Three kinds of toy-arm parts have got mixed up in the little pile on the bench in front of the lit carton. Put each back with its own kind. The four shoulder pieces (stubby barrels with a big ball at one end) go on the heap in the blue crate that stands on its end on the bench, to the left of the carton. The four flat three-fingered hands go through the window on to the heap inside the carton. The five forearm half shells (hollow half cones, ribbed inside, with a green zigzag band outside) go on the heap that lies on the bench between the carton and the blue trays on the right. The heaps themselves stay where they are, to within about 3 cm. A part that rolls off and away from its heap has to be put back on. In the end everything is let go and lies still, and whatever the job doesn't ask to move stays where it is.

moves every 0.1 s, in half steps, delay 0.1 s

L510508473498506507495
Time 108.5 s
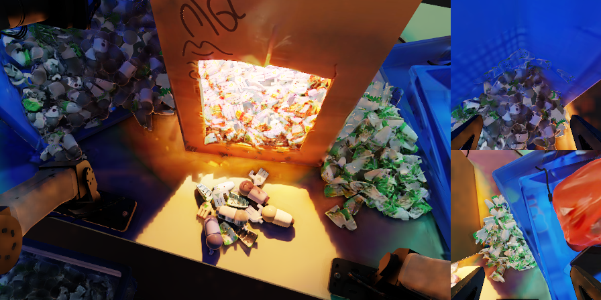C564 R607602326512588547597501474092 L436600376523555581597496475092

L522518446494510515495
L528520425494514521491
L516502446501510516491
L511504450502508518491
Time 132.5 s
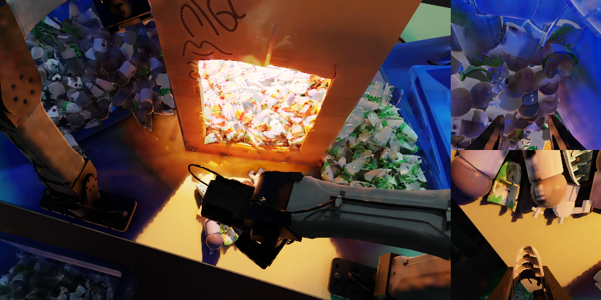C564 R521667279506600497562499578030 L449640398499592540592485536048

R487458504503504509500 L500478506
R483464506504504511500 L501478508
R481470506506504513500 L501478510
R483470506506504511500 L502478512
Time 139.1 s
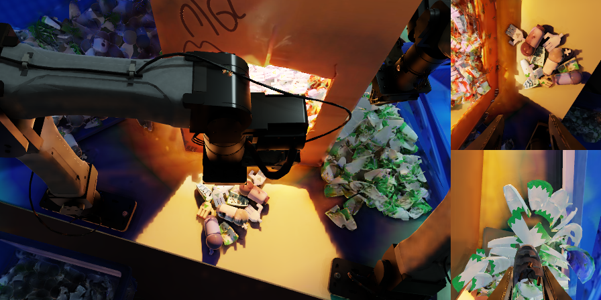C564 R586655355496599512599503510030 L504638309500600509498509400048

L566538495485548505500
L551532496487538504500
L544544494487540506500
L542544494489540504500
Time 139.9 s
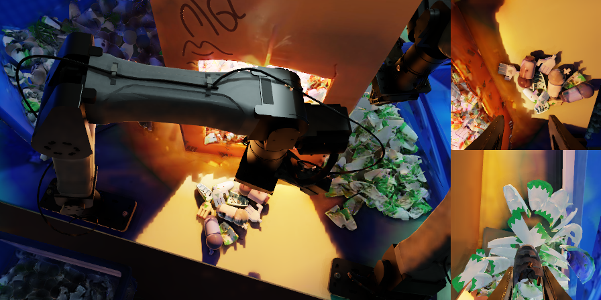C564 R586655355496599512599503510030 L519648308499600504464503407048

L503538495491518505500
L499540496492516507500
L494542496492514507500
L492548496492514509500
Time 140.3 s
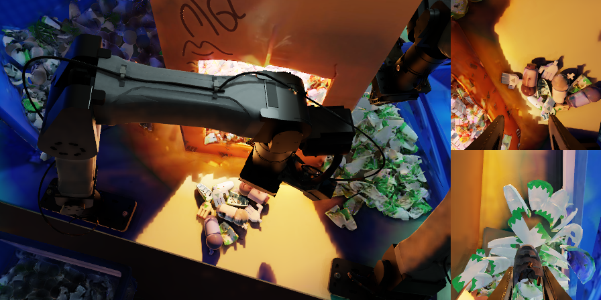C564 R586655355496599512599503510030 L522650308501600503456504410048

L490550495491514509500
L491550497491514509500
L491548497491512509500
L488544496493510511500
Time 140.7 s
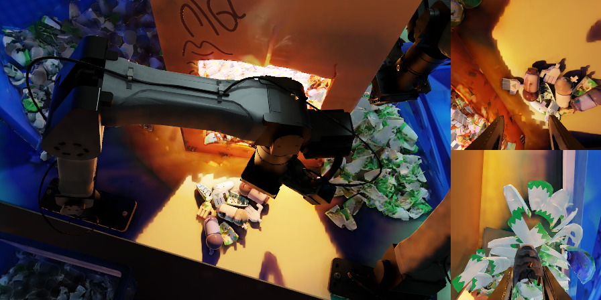C564 R586655355496599512599503510030 L523653308502600503452503413048

L485538494493506511500
L485534494492504509500
L485532494492504509500
L485532494492504509500
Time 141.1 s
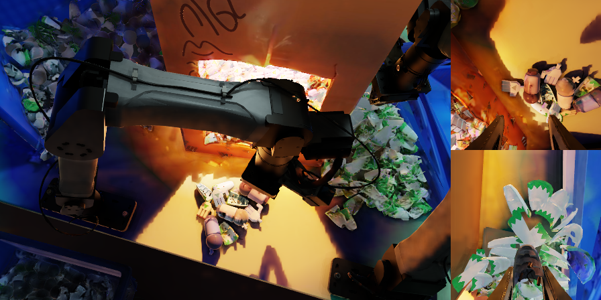C564 R586655355496599512599503510030 L523654308501600503450503413048

L485530494492504509500
L488526496494504506500
L495516497495502504500
L497506499
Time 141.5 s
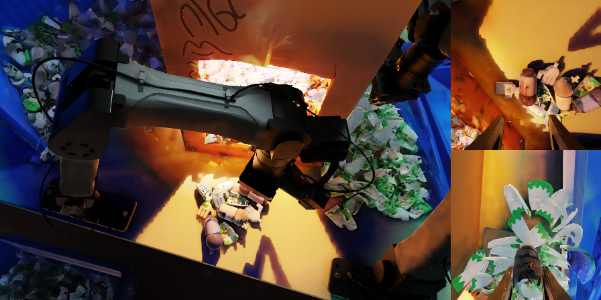C564 R586655355496599512599503510030 L522657308498600501449500414048

hold
hold
hold
hold
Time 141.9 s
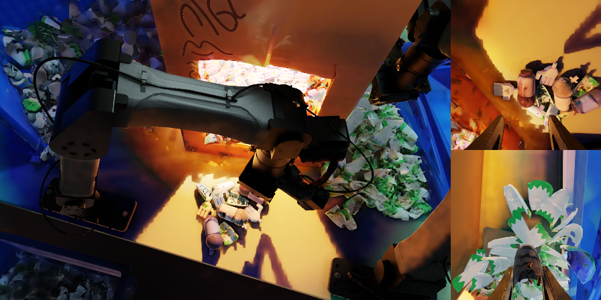C564 R586655355496599512599503510030 L522658308497600500448498414048

R502508499500502500500 L503528495
R500514500500504500500 L505558490
R501522497 L501580485501502502500
R499530492496506501500 L495568485
R499536485494506502500 L492546488
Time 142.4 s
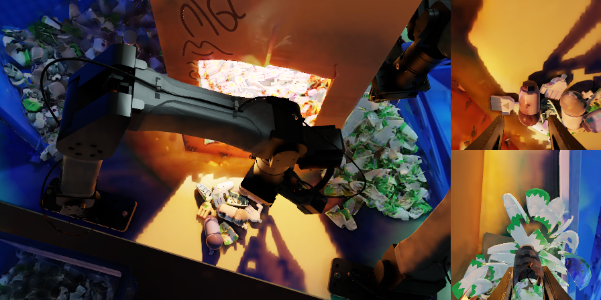C564 R586656358496599515600502508030 L523667308499600500448499414048

R499534484492506501500 L498526488
R499530484492506501500 L501520489
R499524485494504500500 L498522488
R499518485494502500500 L496522489
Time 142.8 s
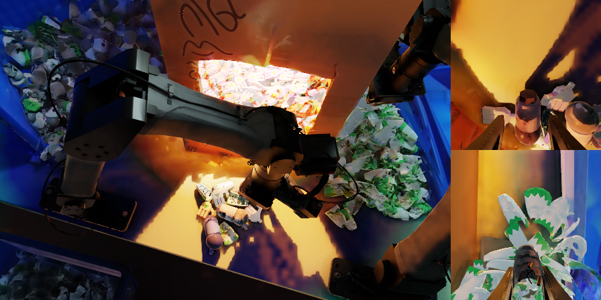C564 R586659357496599514600503506030 L523672308498600500448499415048

R501514485494502500500 L496520489
R499514485 L499518490
R499512485 L499514490
R499512485 L499508490
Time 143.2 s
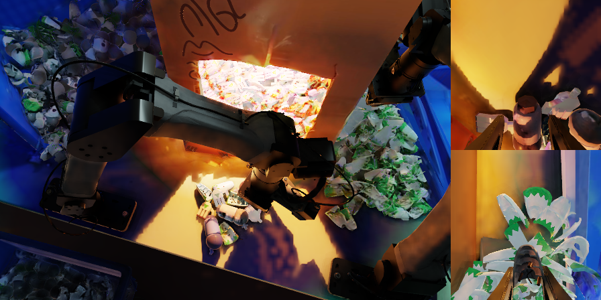C564 R586660357496599514600503505030 L522675307498600500448499415048

R500510487 L499504496501498502500
R501508491 L499502504
R502504493498500501516 L501502502501496502495
R501502496500500500516 L502500499500498500495
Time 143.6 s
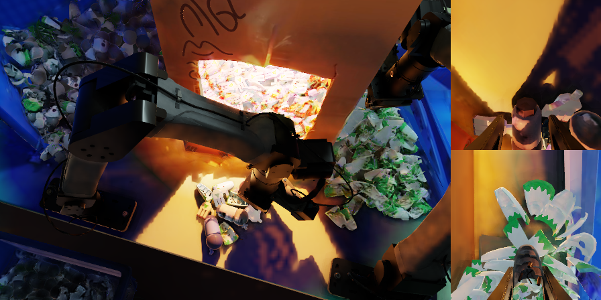C564 R586661356496599512600503505033 L522676307497600500448498415047

R501500497500500500509 L502500499500498500491
L502498499500498500491
R501496504 L502498499502498499491
R501496502 L502498499502498499491
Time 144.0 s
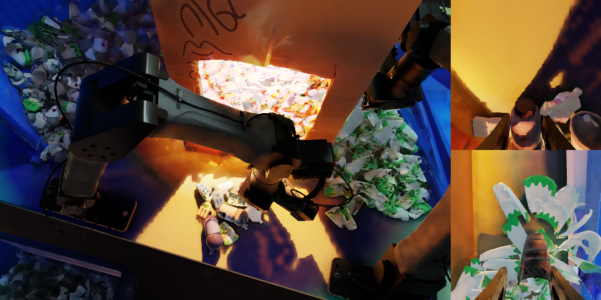C564 R586662355496599511600503505045 L522676307497600499448498415034

R501496504 L502498499500498500491
R501496502 L502498499502498499491
R501496502 L502498499502498499495
R501496502 L503498501502498499495
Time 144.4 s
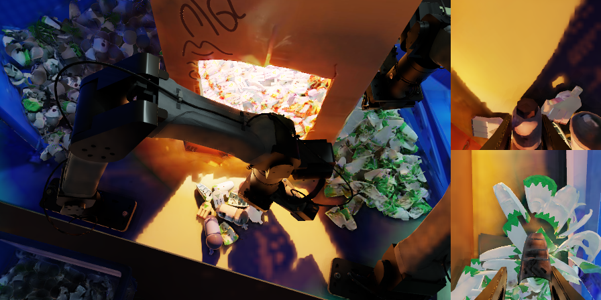C564 R586662355496599511600503505045 L522676307497600499448498414031

R502456512510500499500 L517460501501500491495
R504418520518500498500 L532424502503500482506
R504402520520500497500 L535402503502500480500
R504394520520500497500 L528390501502500480500
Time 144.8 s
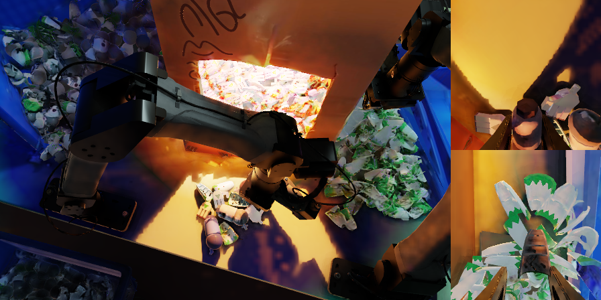C564 R586659355496599512600503505045 L523674307497600499449498414031

R503422509512500498500 L515408501502500487500
R503452501504500499500 L509432501501500491500
R503470495498500501500 L500454500501500496500
R501476497496500499500 L496462499502502499500
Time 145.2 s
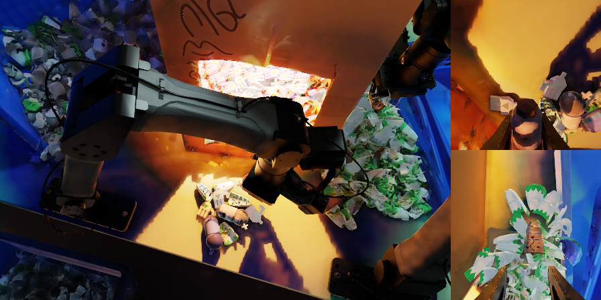C564 R586650355496599513600503505045 L523665307497600499449498414031

R503478503 L503464501
R503486508 L511466501501502491500
R503492508 L513470500501502491500
R503492508 L511470501501502491500
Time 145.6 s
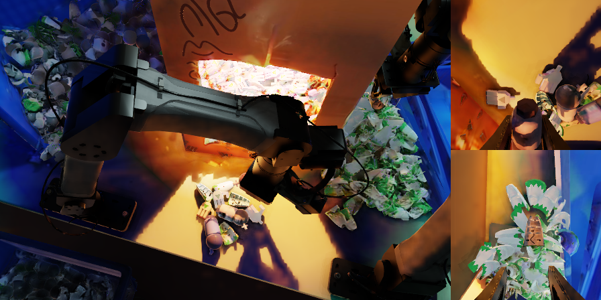C564 R586648354496599512600503505045 L521664307494600499450496414031

R503492508 L511472501501502491500
R503492508 L511472501501502491500
R503494508 L509474501501502491500
R501498504 L507476502502502493500
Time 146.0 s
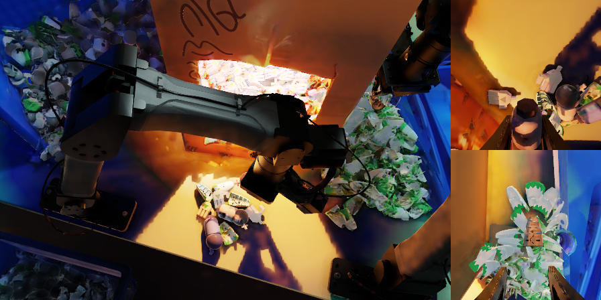C564 R586647355497599512600503505045 L522663307495600499449497414031

L504482501
L504490501
hold
hold
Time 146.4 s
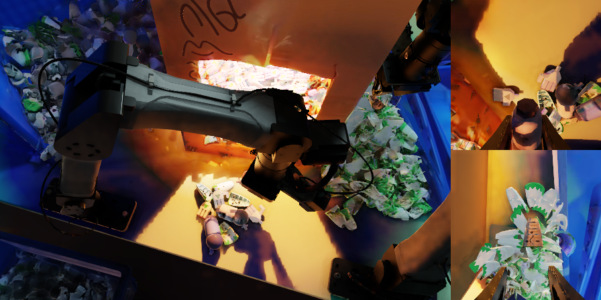C564 R586647355497599512600503505045 L523661307498600499449499414031

hold
L469496502502490499500
L440490503506478498500
L415490505506470500500
L411494506508464499500
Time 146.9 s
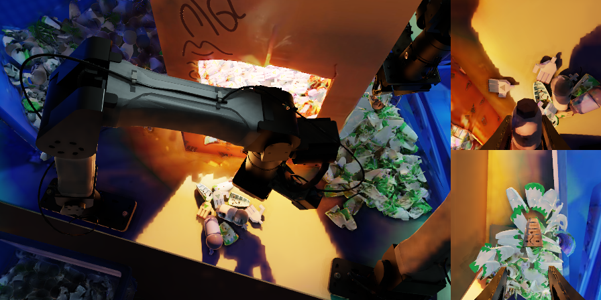C564 R586647355497599512600503505045 L517658308499600501453500412031

L410502507509460501500
L410506507509458501500
L410504509509458501500
L410504509510458499500
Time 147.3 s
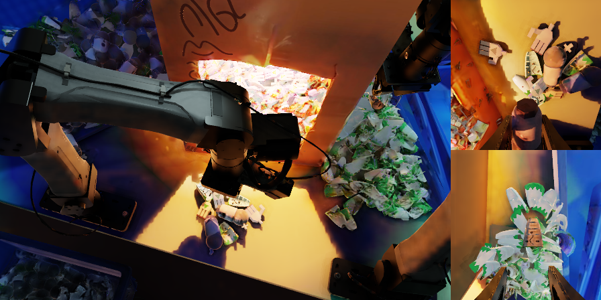C564 R586647355497599512600503505045 L503654309501600505468505405031

L412504508509460501500
L408506510509458501500
L406506510509458501500
L406508510509458503500
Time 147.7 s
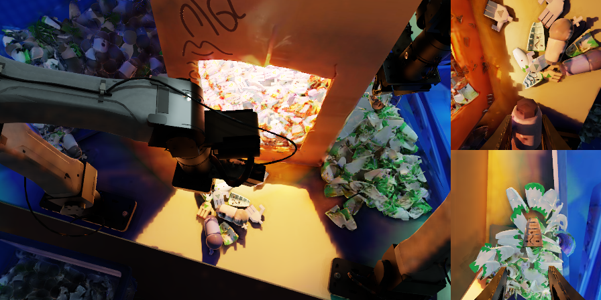C564 R586647355497599512600503505045 L491651311505599510486510401031

L410506513509458501500
L408508516509456501500
L415508516507460502500
R499498471501494502495 L422510520507460502500
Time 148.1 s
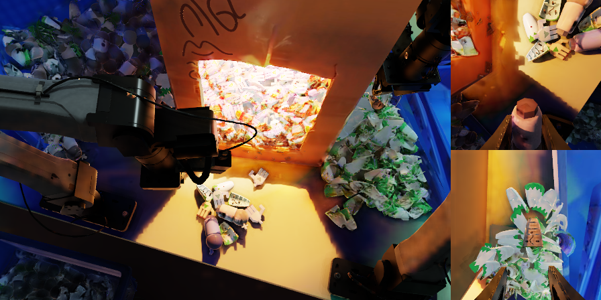C564 R586647355497599512600503505045 L476648312506599514504514401031

R497494440501486502495 L423510523507460502500
R492492412503480501495 L422510526507458502500
R494482432506484500500 L444514521506468504500
R495478434509484501500 L447514524506468504500
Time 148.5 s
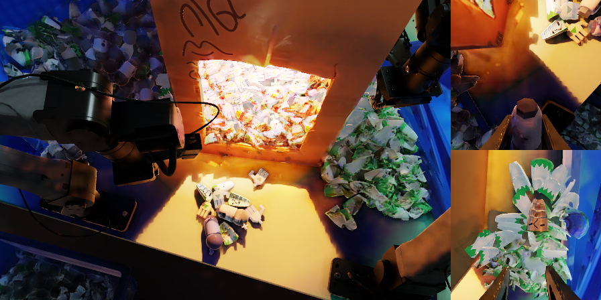C564 R585648347497599510599502510039 L465646315508598518521516404031

R494488424507482502500 L442514530504466507500
R492492408505478503500 L431510534506462504500
R490488434508482504500 L451512525504472505500
R488490432506480504500 L456514527504474505500
